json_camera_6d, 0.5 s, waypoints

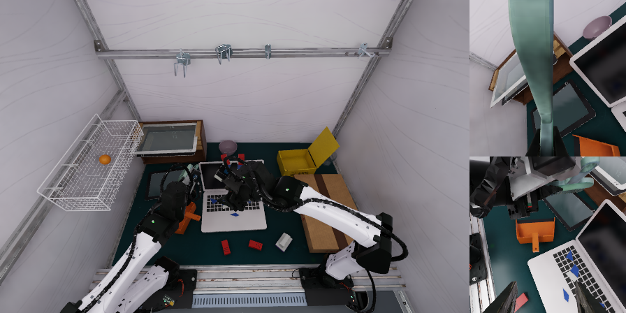R -37 135 672, -72 18 67, 39 -69 61, 54. L -203 95 757, -10 -47 88, 75 55 38, 11. Camera 890, 0 -66 -75
{"right": {"position": [-0.037, 0.135, 0.672], "rotation": [-0.568, -0.704, -0.427, 0.394, -0.688, 0.610], "gripper": 0.054}, "left": {"position": [-0.203, 0.095, 0.757], "rotation": [0.658, -0.692, -0.296, 0.746, 0.547, 0.381], "gripper": 0.011}}

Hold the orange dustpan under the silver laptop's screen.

{"right": {"position": [-0.133, 0.206, 0.767], "rotation": [-0.542, -0.694, -0.473, 0.329, -0.694, 0.641], "gripper": 0.055}, "left": {"position": [-0.213, 0.006, 0.740], "rotation": [0.269, -0.921, -0.282, 0.953, 0.212, 0.218], "gripper": 0.000}}
